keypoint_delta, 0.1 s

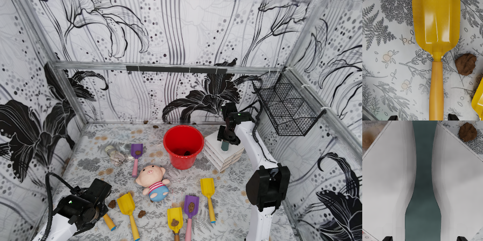R 248 694 527, 12 94 32, 95 -1 -33, 53. L -319 771 209, -25 94 23, 70 1 72, 41. Camera 893, 2 73 69, 100 -3 0

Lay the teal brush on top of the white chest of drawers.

R503468473505503492497502495 L500500500504500503497500497
